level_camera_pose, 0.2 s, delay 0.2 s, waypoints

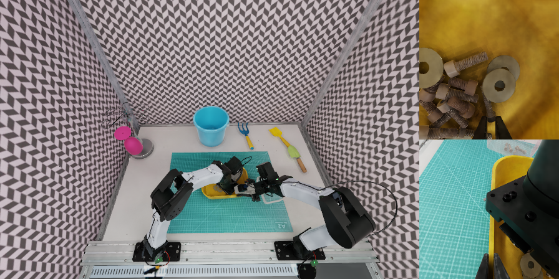R 128 820 313, -79 61 -3, -15 -15 98, 7. L 87 860 358, 23 97 7, 70 -11 -70, 10. Camera 882, -1 78 63, 100 2 0
R532705328421561497485485598007 L522715340523597507570489430010

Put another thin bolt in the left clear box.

R532705328421561498485484598003 L512693339522597511577490437005
